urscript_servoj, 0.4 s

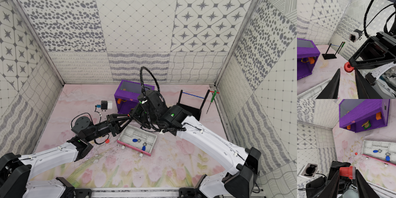R joints 49 81 82 -41 0 72, 269 1 294, 48 57 -66, -19 -67 -72, 36. L joints -33 73 29 50 33 -34, 267 28 275, 40 -91 8, -79 -30 54, 35. Camera -117 -56 884, 63 -1 -78, -1 -100 1
servoj([0.8591, 1.4156, 1.4236, -0.7240, -0.0080, 1.2522]) # right
rq_move(157) # right
servoj([-0.5740, 1.2826, 0.5059, 0.8717, 0.5814, -0.6003]) # left
rq_move(162) # left

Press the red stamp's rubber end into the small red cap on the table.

rq_move(171) # right
servoj([-0.5805, 1.3030, 0.5378, 0.8875, 0.5666, -0.6138]) # left
rq_move(159) # left
